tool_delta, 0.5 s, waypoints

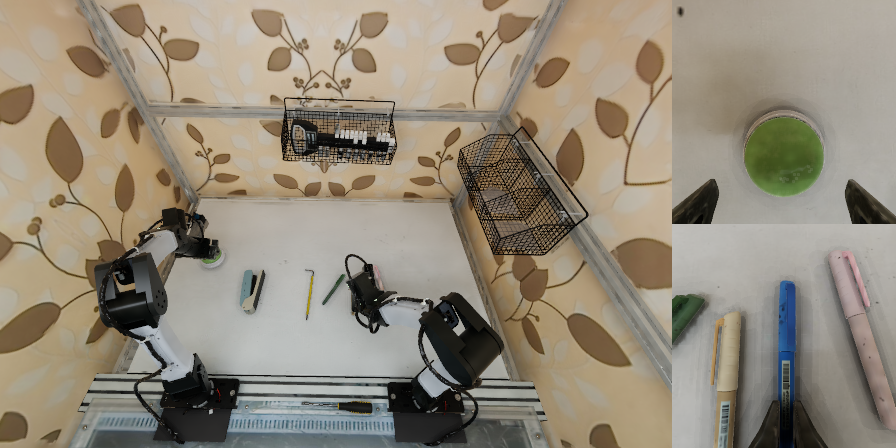R 106 887 411, 0 82 57, 100 0 0, 10. L -460 831 553, 3 90 43, 100 -1 -5, 92. Camera 902, 1 77 63, 100 -1 0

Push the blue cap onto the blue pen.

R501501500499500500523 L500499508502500500501
